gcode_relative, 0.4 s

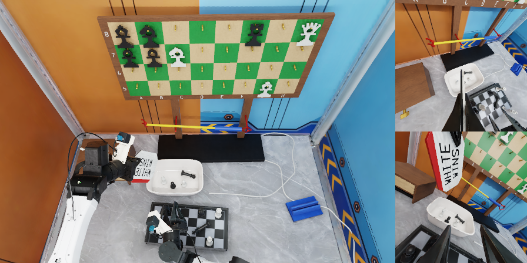R 328 94 183, 99 11 -1, 10 -85 52, 49. L 449 205 304, 64 -44 -63, -42 -89 19, 6. Camera 4 -18 1129, 57 1 -82, 1 -100 -1

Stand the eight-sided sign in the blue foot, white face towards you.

T1 G91 G1 X0.1 Y-0.5 Z-0.1 A0.0 B-0.1 C0.2 S48.1
T2 G91 G1 X-0.6 Y-28.3 Z-11.2 A-4.2 B13.0 C7.5 S0.0
